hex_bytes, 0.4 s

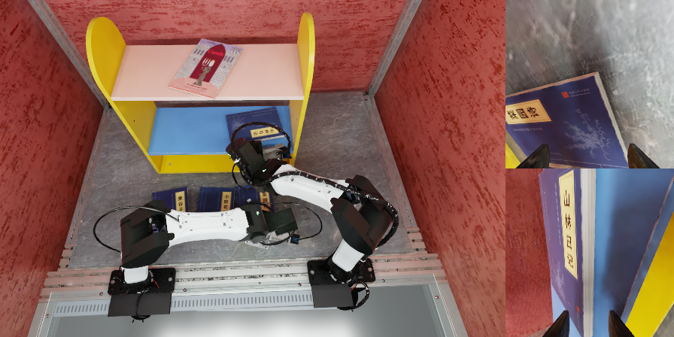R -22 749 498, -7 53 84, 11 85 -52, 31. L 12 864 263, 8 94 33, -27 33 -90, 62. Camera 919, -2 87 49, 100 2 0

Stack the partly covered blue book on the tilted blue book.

7F77EF7738197BD7F0A8C80080080080080080054F
